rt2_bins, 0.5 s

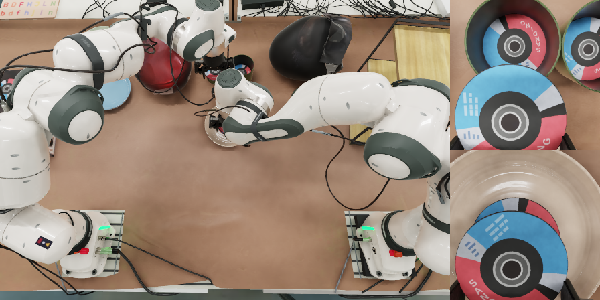R 386 23 52, 0 0 -100, 4 -100 0, 88. L 579 74 126, 2 -2 -100, 0 -100 2, 87. Camera -37 23 1038, 32 1 -95, 0 -100 -2

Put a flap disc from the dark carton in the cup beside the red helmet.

0 128 128 128 128 128 128 0 130 126 125 128 128 127 50
